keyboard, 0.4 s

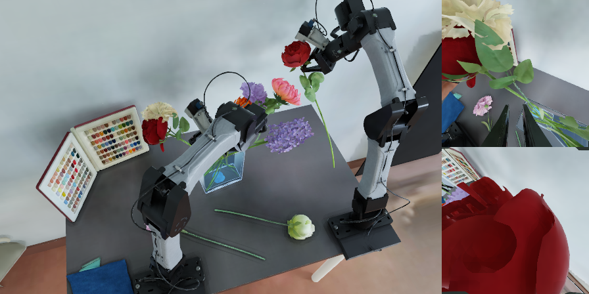R 254 664 748, -62 77 17, 44 16 88, 0. L -73 730 529, -63 63 45, 66 13 74, 22. Camera 1001, 0 82 57, 100 0 0

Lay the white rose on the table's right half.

R> d14 f58 w4 k8 q1 l3 x1 L> a4 r15 w11 i10 q5 l1 x2
